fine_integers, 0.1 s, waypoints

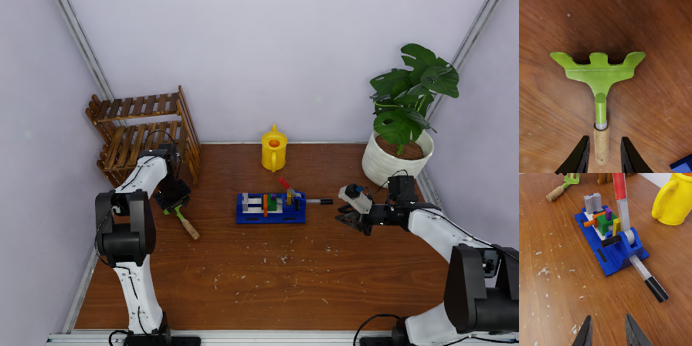R 336 -187 129, 34 76 -56, 91 -41 -1, 30. L 399 320 63, 1 -2 -100, 64 -77 2, 30. Camera -108 43 882, 63 1 -78, 0 -100 -1
33646,-18666,12853,-20108,-12899,-10665,2996,39939,32014,6291,29300,10644,16,2960

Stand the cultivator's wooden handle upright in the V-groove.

33646,-18666,12864,-20034,-13051,-10670,3060,39791,32275,4639,29330,10729,79,2980
